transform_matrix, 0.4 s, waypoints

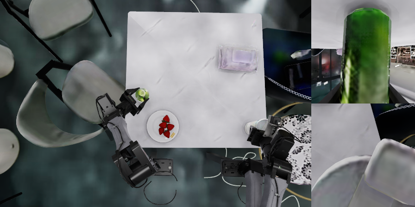R 182 -267 112, 57 -13 -81, -21 -98 1, 79. L 335 266 100, 61 -66 -44, 75 67 3, 64. Camera 155 191 1136, 14 1 -99, 1 -100 -1
right matrix: 0.796 -0.214 0.566 0.182 -0.172 -0.977 -0.128 -0.267 0.580 0.005 -0.815 0.112; gripper: 0.079
left matrix: -0.274 0.745 0.608 0.335 0.349 0.666 -0.659 0.266 -0.896 0.032 -0.442 0.100; gripper: 0.064

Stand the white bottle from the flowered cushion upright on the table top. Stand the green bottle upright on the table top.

right matrix: 0.802 -0.214 0.558 0.182 -0.172 -0.977 -0.129 -0.267 0.573 0.007 -0.820 0.112; gripper: 0.092
left matrix: -0.318 0.740 0.593 0.335 0.345 0.673 -0.654 0.266 -0.883 -0.004 -0.469 0.100; gripper: 0.092
